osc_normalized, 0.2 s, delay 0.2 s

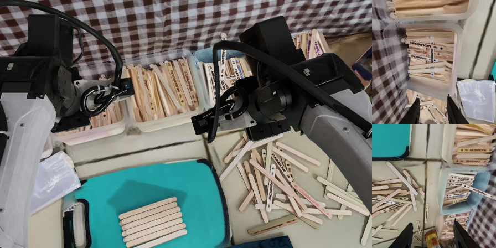R 415 -174 179, 36 3 -93, 93 9 36, 50. L 512 134 157, 37 2 -93, -93 -4 -37, 33. Camera 147 6 758, 42 -10 -90, -22 -97 1

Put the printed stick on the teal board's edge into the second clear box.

[0.000, 0.000, 0.000, 0.000, 0.000, 0.000, -0.08, -0.158, -0.019, 0.035, 0.001, 0.014, 0.011, 0.08]
